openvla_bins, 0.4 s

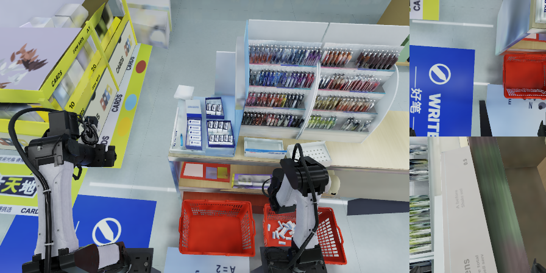R 416 144 1038, 74 -43 52, -16 64 75, 81. L -338 65 751, 1 14 99, 100 1 -1, 92. Camera 955, 0 -56 -83

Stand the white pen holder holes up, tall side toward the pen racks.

127 140 110 104 110 90 254 128 128 128 128 128 128 255
